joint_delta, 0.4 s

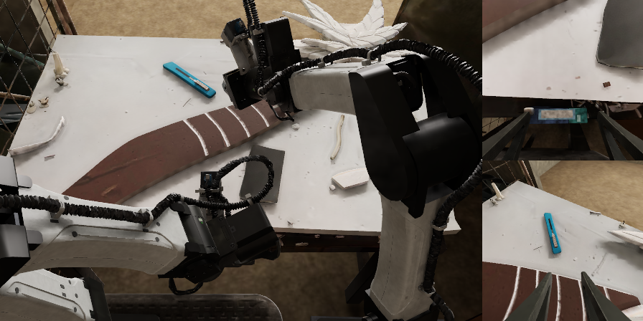R joints 24 113 69 2 -8 -6, 463 16 80, 61 44 -66, 57 -82 -2, 41. L joints -66 79 29 -26 -28 -64, 167 46 7, 52 0 -85, 3 -100 2, 94. Camera -117 4 692, 54 0 -84, 2 -100 2

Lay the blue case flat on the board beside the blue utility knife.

R499382399492623599501 L497511477514507495499
